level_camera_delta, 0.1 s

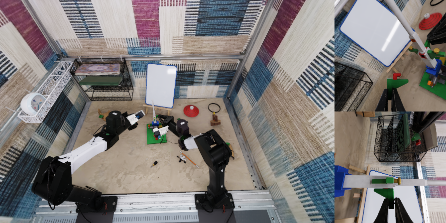R -52 735 545, -73 0 68, -1 -100 -2, 7. L -184 685 526, 45 33 83, 51 67 -54, 7. Camera 902, -1 78 62, 100 1 0

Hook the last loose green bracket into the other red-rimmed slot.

R504502503499503499493 L500500500500500500493
